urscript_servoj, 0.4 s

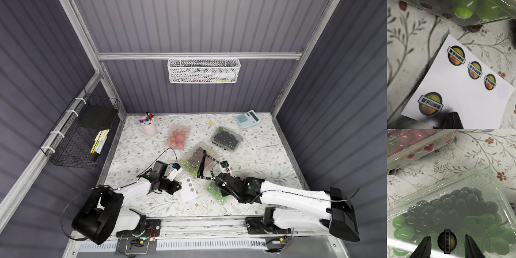R joints 64 65 40 -40 26 43, 176 -112 96, 55 14 -83, 26 -96 1, 34. L joints -25 76 23 -12 32 -2, 184 121 15, 11 -64 -76, -53 -68 50, 0. Camera -118 47 879, 64 -1 -77, -2 -100 0
servoj([1.1089, 1.1380, 0.6939, -0.6994, 0.4547, 0.7435]) # right
rq_move(161) # right
servoj([-0.4366, 1.3203, 0.4020, -0.2100, 0.5620, -0.0336]) # left
rq_move(255) # left

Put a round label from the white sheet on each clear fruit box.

servoj([1.3320, 1.3538, 0.9475, -0.7919, 0.5664, 0.9310]) # right
rq_move(158) # right
servoj([-0.4399, 1.3240, 0.4014, -0.2368, 0.5446, -0.0399]) # left
